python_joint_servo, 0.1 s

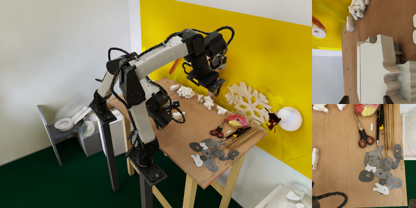R joints -13 78 98 -83 -7 -12, 281 -271 310, 46 2 -89, 2 -100 -1, 94. L joints -70 124 83 -82 -60 -55, 244 -6 97, 71 56 -42, -13 -49 -86, 36. Camera -314 -764 740, 47 68 -56, 82 -57 0
right.servo_j([-0.221, 1.359, 1.712, -1.453, -0.124, -0.207])
right.gripper.move(0.094)
left.servo_j([-1.213, 2.168, 1.454, -1.426, -1.045, -0.952])
left.gripper.move(0.036)

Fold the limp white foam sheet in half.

left.servo_j([-1.209, 1.967, 1.455, -1.397, -0.959, -0.867])
left.gripper.move(0.043)
